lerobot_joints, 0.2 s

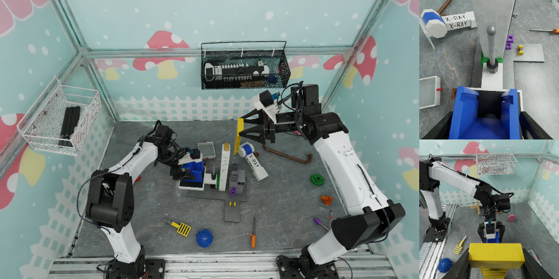R joints 15 92 105 -49 -64 -33, 319 -60 418, 11 96 -25, 99 -11 1, 55. L joints -13 103 78 -52 45 78, 338 108 141, 1 -72 -69, -100 5 -7, 78. Camera -121 48 892, 63 -1 -77, -1 -100 0
{"right_j1.pos": 15.1, "right_j2.pos": 91.5, "right_j3.pos": 105.2, "right_j4.pos": -49.2, "right_j5.pos": -64.2, "right_j6.pos": -33.5, "right_grip.pos": 58, "left_j1.pos": -12.8, "left_j2.pos": 102.6, "left_j3.pos": 78.3, "left_j4.pos": -52.0, "left_j5.pos": 44.5, "left_j6.pos": 77.7, "left_grip.pos": 82}

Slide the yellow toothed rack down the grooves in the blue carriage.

{"right_j1.pos": 15.1, "right_j2.pos": 91.5, "right_j3.pos": 105.2, "right_j4.pos": -49.2, "right_j5.pos": -64.2, "right_j6.pos": -33.5, "right_grip.pos": 14, "left_j1.pos": -12.8, "left_j2.pos": 102.6, "left_j3.pos": 78.3, "left_j4.pos": -51.9, "left_j5.pos": 44.6, "left_j6.pos": 77.7, "left_grip.pos": 83}
